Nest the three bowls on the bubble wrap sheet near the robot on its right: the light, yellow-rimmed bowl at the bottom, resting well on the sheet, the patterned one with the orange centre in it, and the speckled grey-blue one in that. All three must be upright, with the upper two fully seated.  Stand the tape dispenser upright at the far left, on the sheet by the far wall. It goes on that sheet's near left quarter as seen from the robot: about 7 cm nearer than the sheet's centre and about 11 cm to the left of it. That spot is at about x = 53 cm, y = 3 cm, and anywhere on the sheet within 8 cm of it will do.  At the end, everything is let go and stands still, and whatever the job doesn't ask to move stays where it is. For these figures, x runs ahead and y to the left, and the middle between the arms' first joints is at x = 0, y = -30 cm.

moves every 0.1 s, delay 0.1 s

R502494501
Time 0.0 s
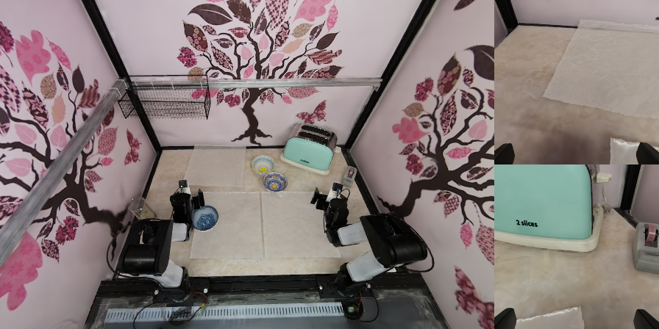C550 R592696377520524595598503479093 L431700379484536592599502516094

R504488502499501500500
R516485511494504502500
R526483520491506503500
R538489528485508505500
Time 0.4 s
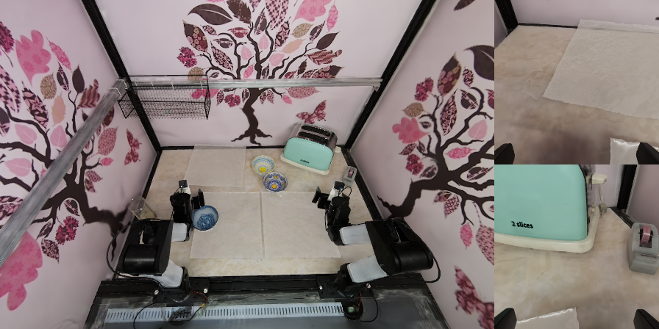C550 R596693378523526594597503476093 L431700379484536592599502516094

R542501528479508507500
R545509528475509508493
R546514528473509509493
R545519527471509510493
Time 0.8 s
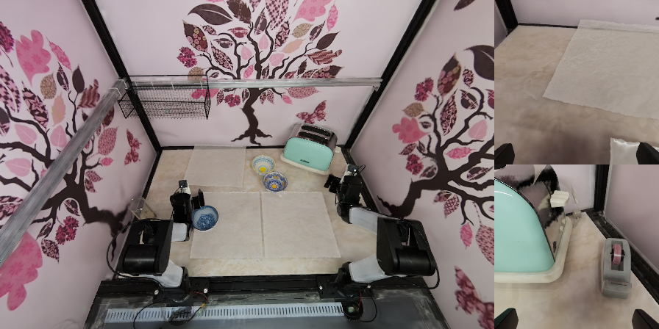C550 R611686390532539587593504464088 L431700379484536592599502516094

R546519524471509510500
R540516519474509510500
R534514515476508509500
R522515506480506508500
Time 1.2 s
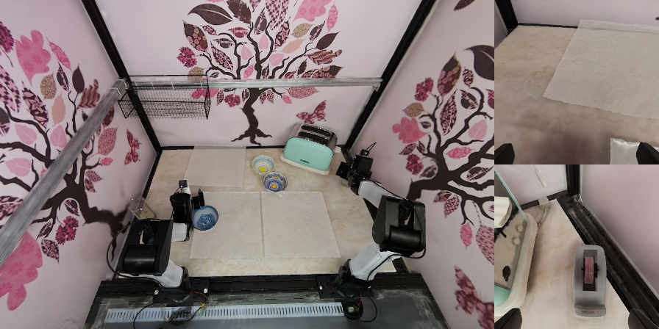C550 R628687401537559572588501453084 L431700379484536592599502516094

R515513502484504507500
R506512496489503505500
R502509496493502504500
R500505497496501502500
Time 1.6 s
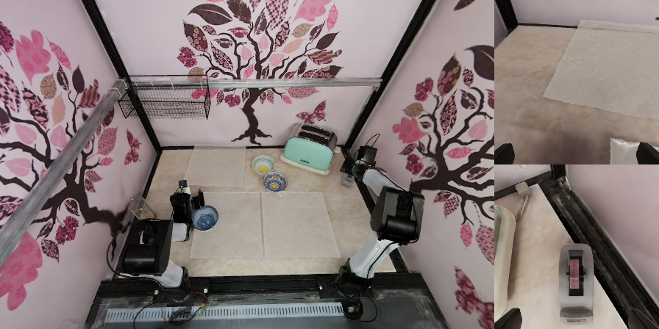C550 R633690403537571561586498450084 L431700379484536592599502516094

R500502499
hold
R501499502
R501499503
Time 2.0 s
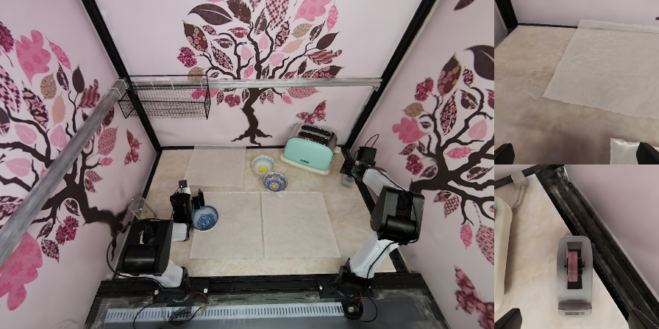C550 R632691402536572559586498450084 L431700379484536592599502516094

R501499502
hold
hold
hold
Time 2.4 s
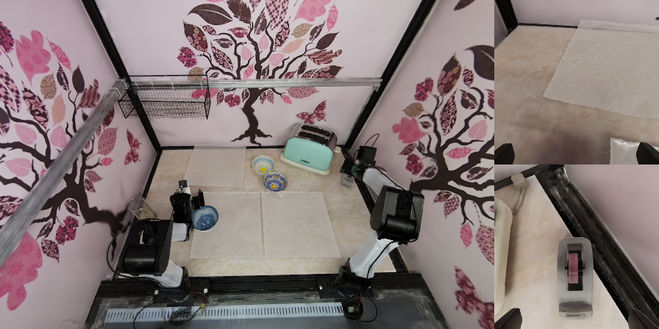C550 R633691402536572559586498449084 L431700379484536592599502516094

R505509508
R510518516500499500500
R513528524501498500500
R515531527502497500500
R512529526503496499500
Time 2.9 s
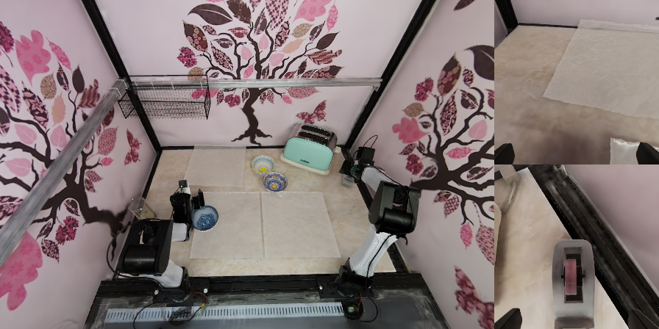C550 R635699406535574557586499449084 L431700379484536592599502516094

R511524525504496498500
R508520521504496497500
R506519517504497497500
R504516512504497497500
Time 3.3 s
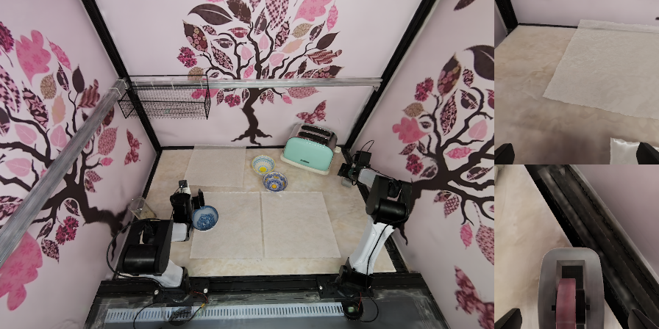C550 R638710411533575557587500450084 L431700379484536592599502516094

R503514509504498497500
R502507506504498497500
R501505503502498497500
R500504500
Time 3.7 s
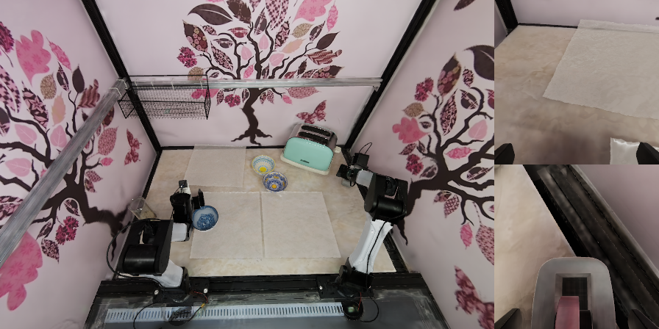C550 R639714414534573559587500450084 L431700379484536592599502516094

R500505499
R499506498
R499506498
R499506498
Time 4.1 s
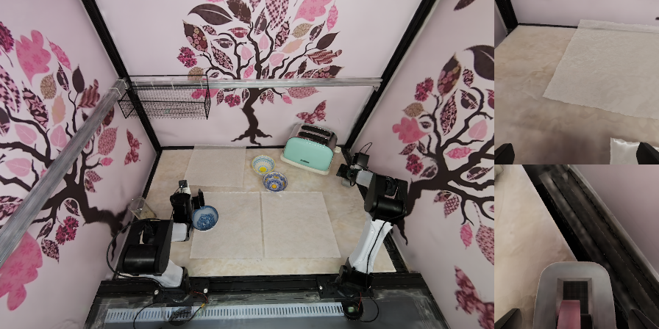C550 R639713414534572560587500451084 L431700379484536592599502516094

R499505498
R499503499
hold
hold
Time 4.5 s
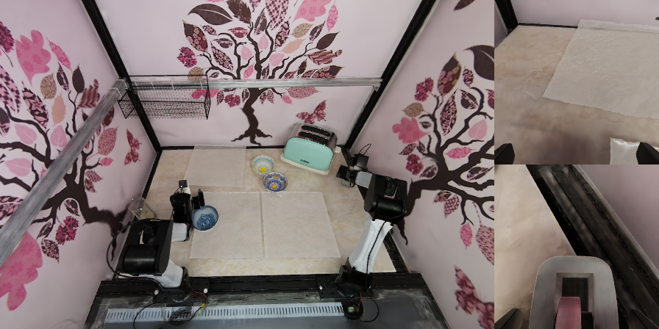C550 R639715414534572560588499452084 L431700379484536592599502516094

hold
hold
R500499500500500501460
R500500500500500501460
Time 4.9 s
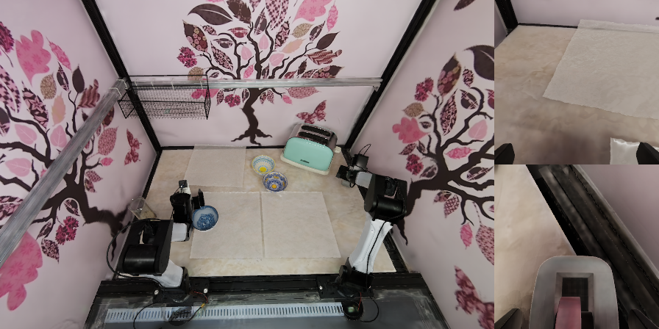C550 R639715414534572560588499452074 L431700379484536592599502516094

R500499500500500501460
R500499500500500500460
R500499500500501500460
R501499500500501500460
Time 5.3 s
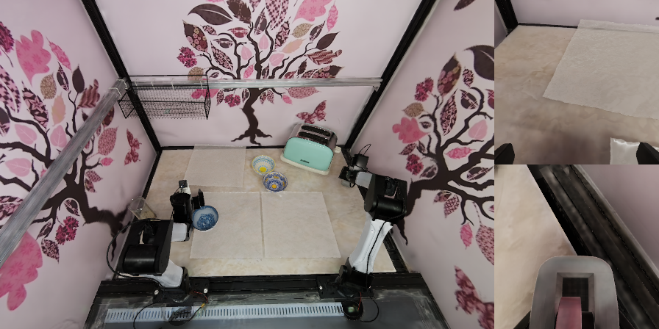C550 R639715414534572560588499452054 L431700379484536592599502516094

R500485500
R500471500
R491449493500499500490
R482427486
R464419473503497499490
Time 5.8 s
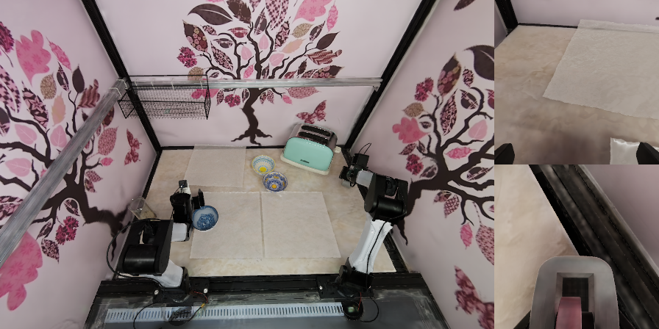C550 R638713411532576557588498452054 L431700379484536592599502516094

R448417467507496498490
R435437458508495498490
R432459453506496499490
R435475452505497499490
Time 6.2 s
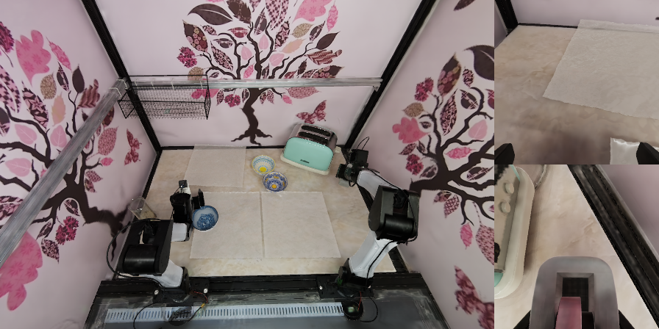C550 R621696400528575560591498459054 L431700379484536592599502516094

R438480454506499499490
R437477460508500498490
R435475465509500498490
R433474472510501499490
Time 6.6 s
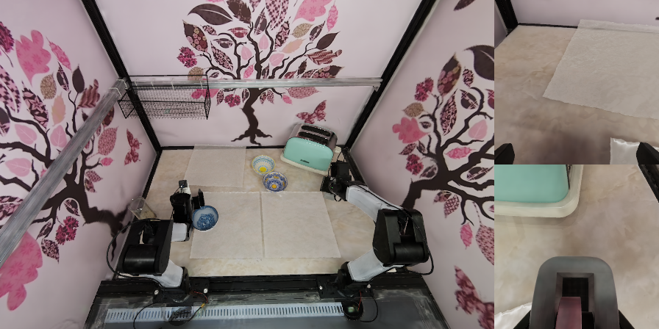C550 R596696383522578559595497469054 L431700379484536592599502516094

R433478475509502499490
R433481479508503500490
R432482482508504500490
R431482490508505500490
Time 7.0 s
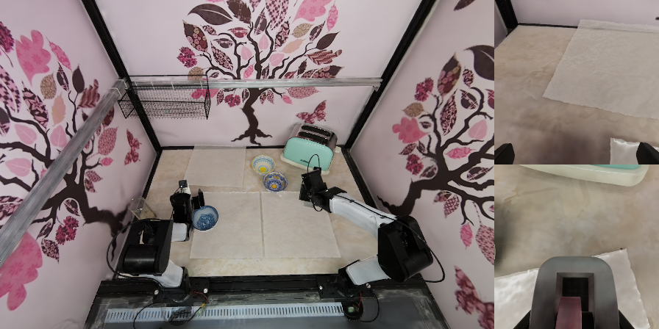C550 R569696373516577562598497478054 L431700379484536592599502516094

R429480498509505500490
R427480504509505501490
R428480505509505501490
R427480507509504501490
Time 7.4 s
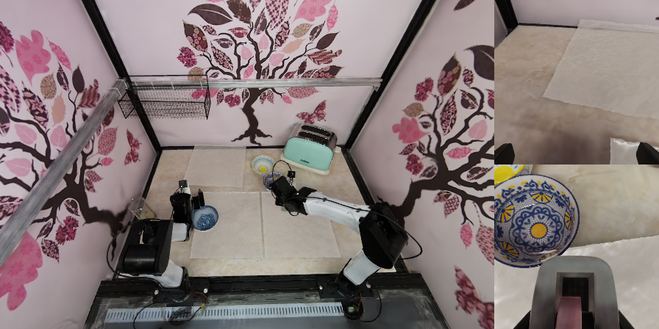C550 R541696370513577563599496484054 L431700379484536592599502516094

R427481506509503500490
R429485505508503500490
R431488505507502500490
R443501505507502499490
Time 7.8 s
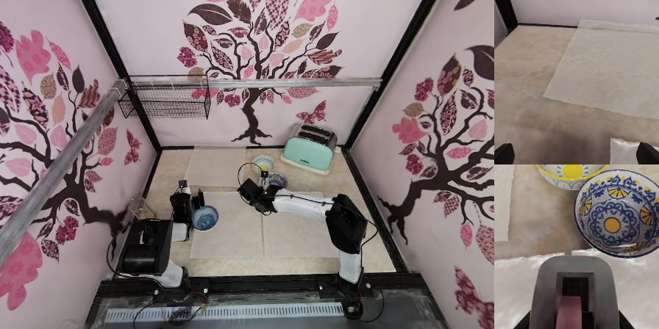C550 R513697370509576564599498488054 L431700379484536592599502516094

R455513504507502498490
R478521504507504498490
R492522505507504498490
R499504508508505500490
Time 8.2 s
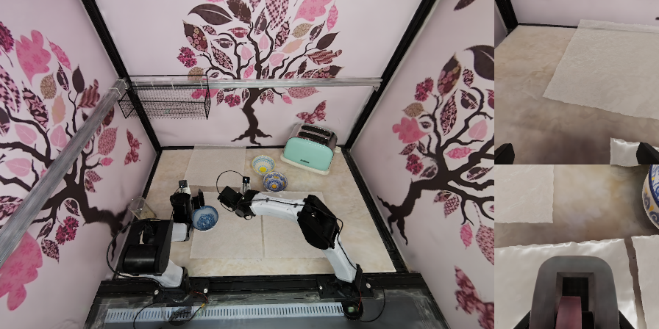C550 R498709369510577563599496490054 L431700379484536592599502516094

R500490510509504501490
R500483509509504502490
R501482509509504501490
R502483508509504500490
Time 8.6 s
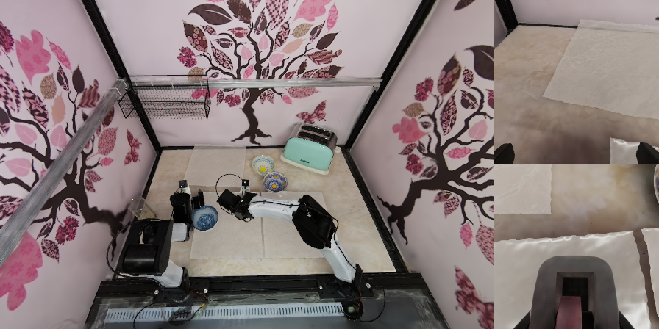C550 R498711370509577564599497489054 L431700379484536592599502516094

R503483508508504500490
R502484507507503500490
R501486505506502500490
R499488504505501501490
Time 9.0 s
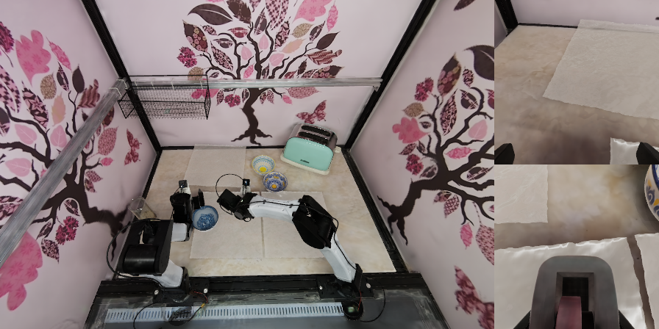C550 R499710371512574566599496487054 L431700379484536592599502516094

R498489502503500501490
R497491501
R498492500
R498493500
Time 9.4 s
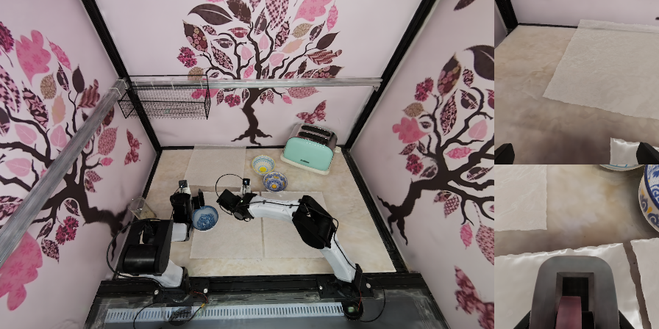C550 R499709372513572568599496486054 L431700379484536592599502516094

R498493500
R498493500
R498494500
R499496500
hold
R501502499
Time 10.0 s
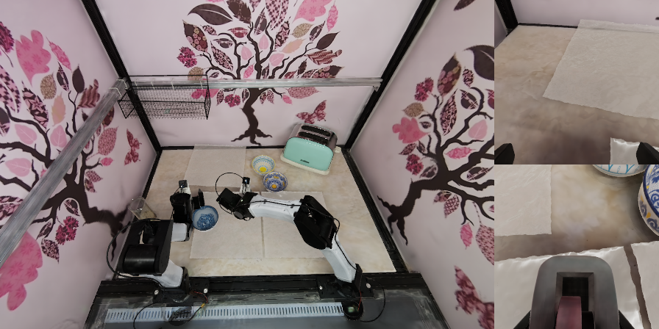C550 R498707372511571569599498486054 L431700379484536592599502516094

R501503499
R501503499
R501503499
R501503499
R501503499
R501503499
R501508499
R501513499
R501518499
R501523499
R501527499
R500529499
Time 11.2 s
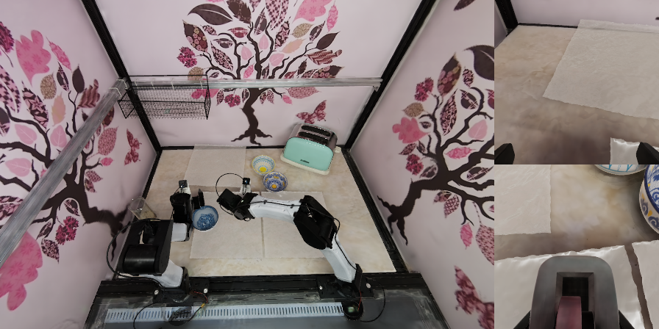C550 R498708372511571570599498486054 L431700379484536592599502516094

R500527499
R501525499
R502525499498500497490
R502525498498500497490
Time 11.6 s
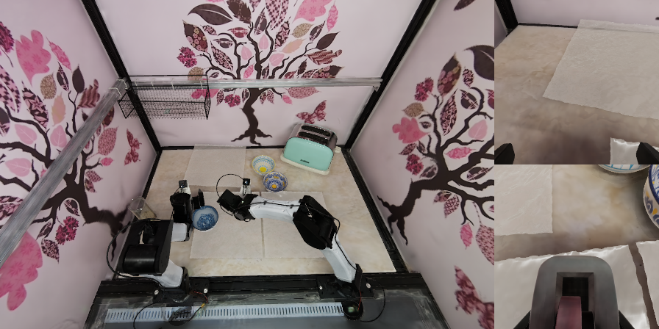C550 R498709372510571570599500486054 L431700379484536592599502516094

R503525498497500496528
R503525498497500496528
R503523498497500497525
R504519497497500497500
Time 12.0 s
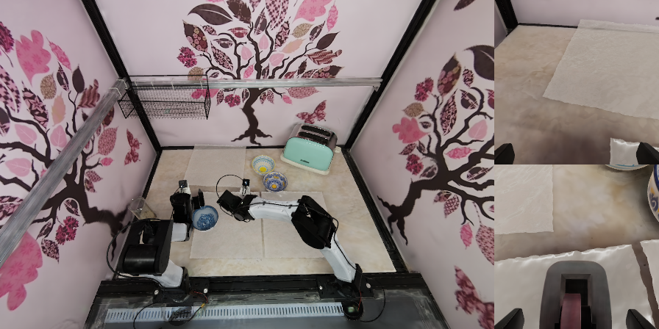C550 R497711373510571570599500486081 L431700379484536592599502516094

R505513497498500497500
R504508497
R502492498
R501477499
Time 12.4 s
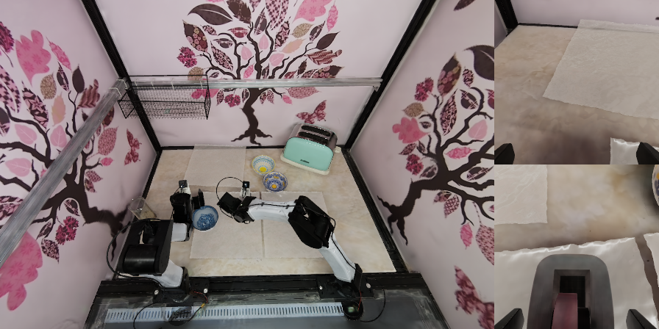C550 R498714372511571569599498486081 L431700379484536592599502516094

R501460499
R499443500
R499430500
R501423499
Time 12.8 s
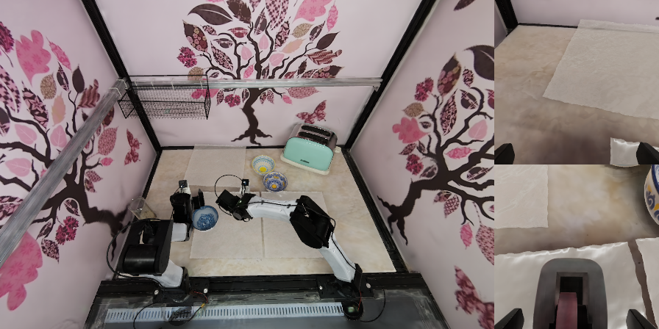C550 R498709372513572568599495486081 L431700379484536592599502516094

R514427497501495502495 L502492499
R526436494500490501495 L505484498499501500500
R540453491499485500489 L522480494495503500500
R542465494499481502492 L539478491492505500500
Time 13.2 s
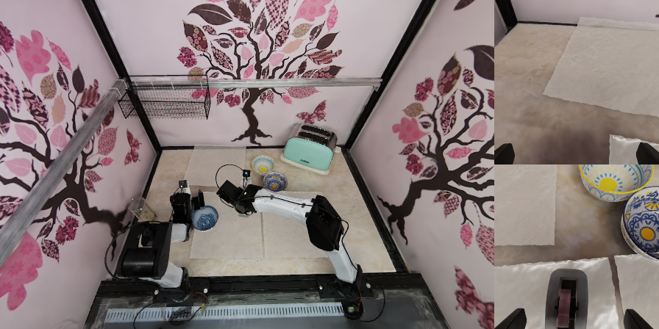C550 R503690370509571569600494493073 L433698378485538591599502515094

R543475496500477504487 L555486486486507499500
R540479497500473505491 L559498479480506499500
R538480497501469507485 L562507473476505500500
R536480497502467508489 L564509470474504501500
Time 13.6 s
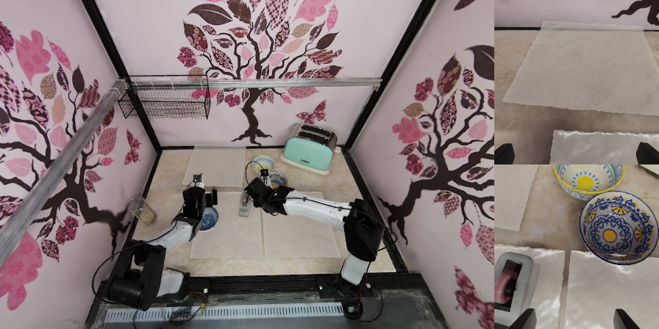C550 R521689368500574567599492509058 L453690376497545589600502502094

R535482496503465508485 L566508467473504502500
R532484495504464508490 L566506467473503502500
R520484495504468508491 L561510467473503503500
R509484495504472507495 L556511467474502504500
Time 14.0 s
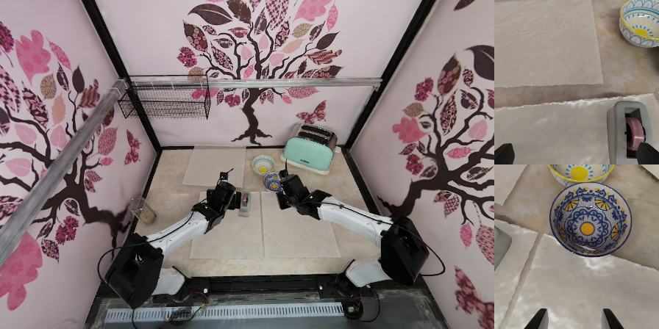C550 R540689366482576563595495532041 L481688368509563577599500488094

R495483496504478507500 L538511472479500505500
R488485496504484506500 L525509478483499504500
R487485497504489506500 L506508484488497504500
R490485498504493506500 L498507490492497503500
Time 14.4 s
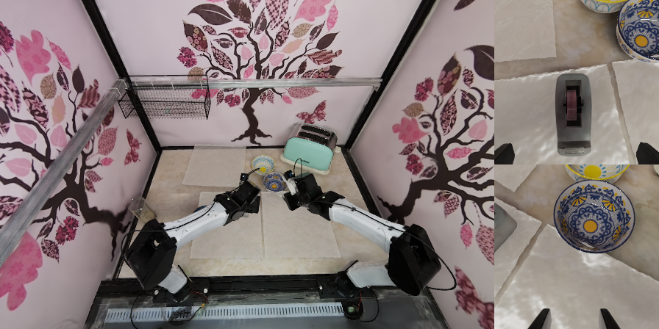C550 R543689365472576559588496547037 L497689361511576564599499483094

R492485499504495506500 L495505493495498502500
R493485499503496506500 L497503496497499502500
R494486500503497505500 L498502497
R496490501502498504500 L499501497
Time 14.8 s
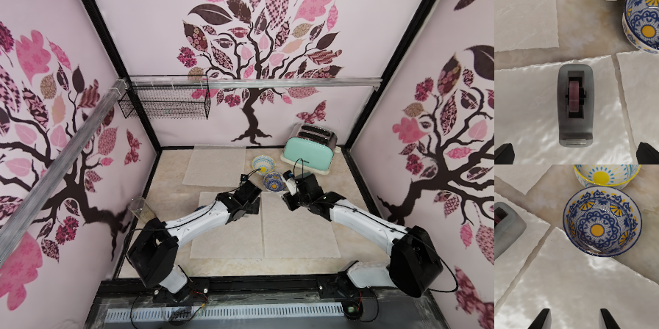C550 R541686365466573559586498551037 L496690360509579561599501485094

R498495502
R499498502
R500499501
hold
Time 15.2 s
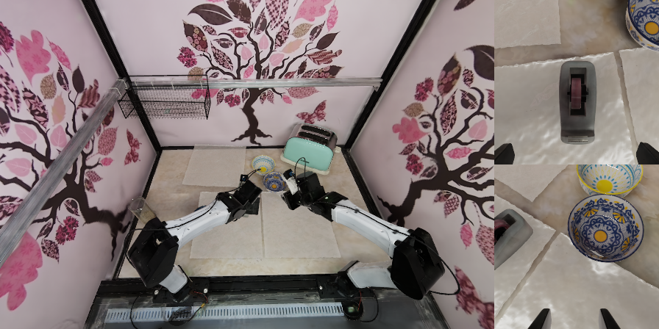C550 R541685365464572559585500552037 L496691359508579560599501486094

hold
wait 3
L502509510
L503518519
L505527528
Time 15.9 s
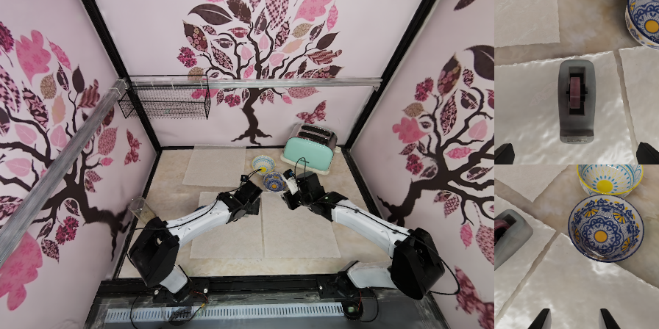C550 R541685365464572559585500552037 L496692359507580560599502485094

L506529534
L506528533503502497500
L507526530504502497500
L507523524504503496500
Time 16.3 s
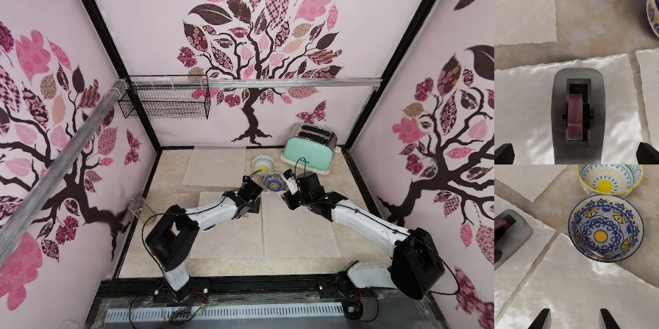C550 R541685365464572559585500552037 L497704367505581558599503487094

L504525518503502497500
L501524511502502498500
L498525506
L497518503
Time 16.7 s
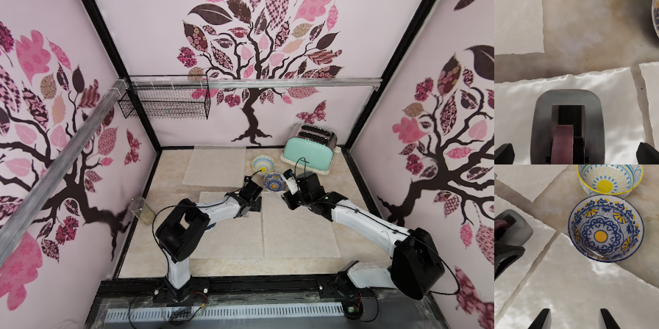C550 R541685365464572559585500552037 L499711372508580559599501486094

L496511503
L496505503
L495504502
L494505500
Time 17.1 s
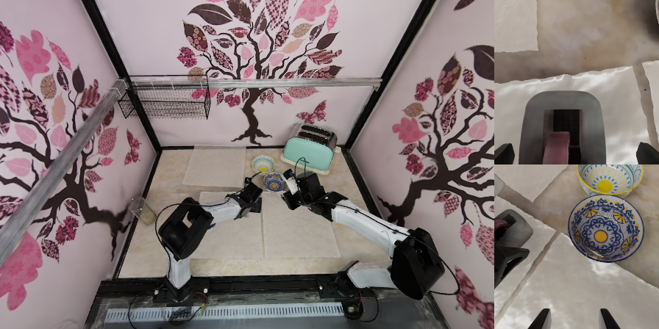C550 R541685365464572559585500552037 L500713372509580560599500485094

L494506500
L495505500
L497503500
hold
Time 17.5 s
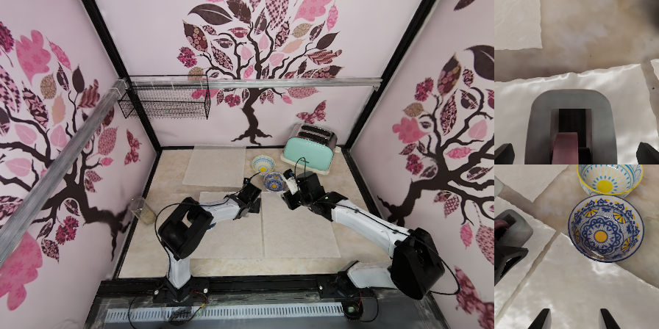C550 R541685365464572559585500552037 L499714372509580560599501485094

hold
hold
hold
hold
L500500500500500500460
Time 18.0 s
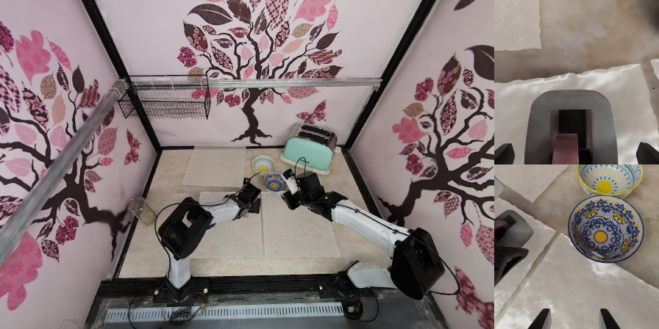C550 R541685365464572559585500552037 L499714372509580560599501484094

L500500500500500500460
L500500500500500500460
L501500500500500500460
L501500499500500500460
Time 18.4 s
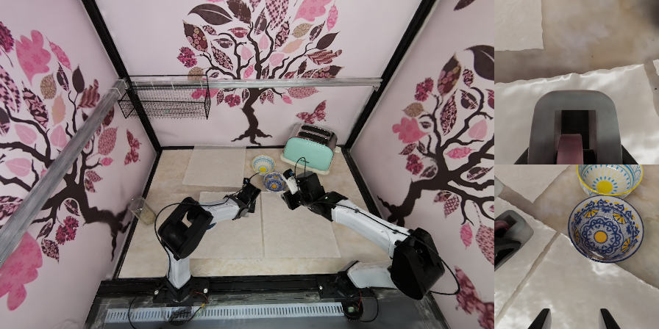C550 R541685365464572559585500552037 L498714372509580560599501485054

L501500499500500500460
L501500499500500500460
L501484500
L501469500
L484453512500496500490
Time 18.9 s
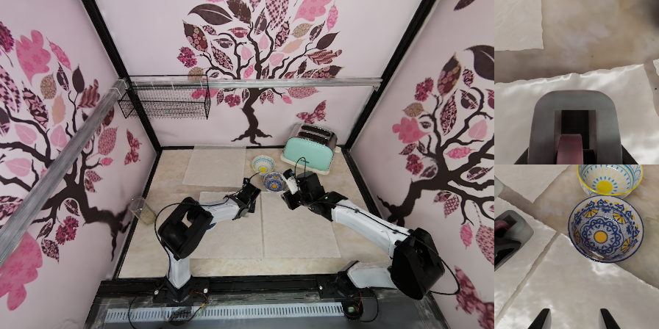C550 R541685365464572559585500552037 L498714372508580559599501485054

L468438526501491499490
L448440546504485498490
L436449558506481498490
L430466558505481499490
